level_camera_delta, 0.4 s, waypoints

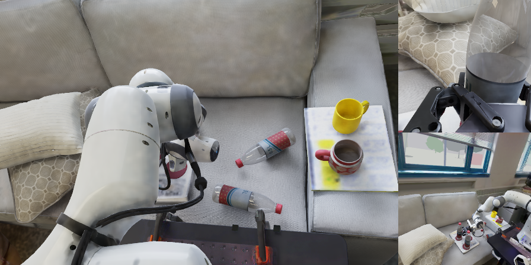R -491 963 618, -89 23 38, 41 6 91, 67. Camera 1069, -22 82 53, 97 26 0

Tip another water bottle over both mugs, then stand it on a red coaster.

R502500498500500500518
